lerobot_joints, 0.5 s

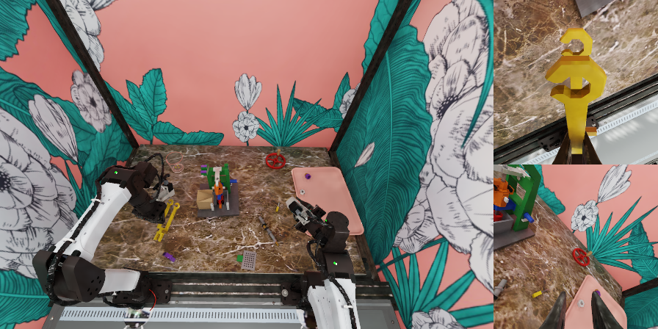R joints -3 26 29 -18 -26 -44, 246 -243 248, 89 40 -23, 45 -67 58, 25. L joints -9 78 75 -89 12 12, 199 239 184, -7 -20 -98, -35 -91 21, 12. Camera -122 -60 910, 63 -1 -78, 1 -100 2
{"right_j1.pos": -2.5, "right_j2.pos": 26.2, "right_j3.pos": 29.4, "right_j4.pos": -18.2, "right_j5.pos": -26.1, "right_j6.pos": -44.0, "right_grip.pos": 27, "left_j1.pos": -8.9, "left_j2.pos": 77.9, "left_j3.pos": 75.4, "left_j4.pos": -89.2, "left_j5.pos": 11.7, "left_j6.pos": 12.3, "left_grip.pos": 13}

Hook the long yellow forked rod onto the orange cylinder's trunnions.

{"right_j1.pos": -1.3, "right_j2.pos": 24.7, "right_j3.pos": 21.5, "right_j4.pos": -1.9, "right_j5.pos": -34.7, "right_j6.pos": -51.4, "right_grip.pos": 27, "left_j1.pos": -12.6, "left_j2.pos": 81.5, "left_j3.pos": 79.5, "left_j4.pos": -89.4, "left_j5.pos": 30.9, "left_j6.pos": 12.2, "left_grip.pos": 0}
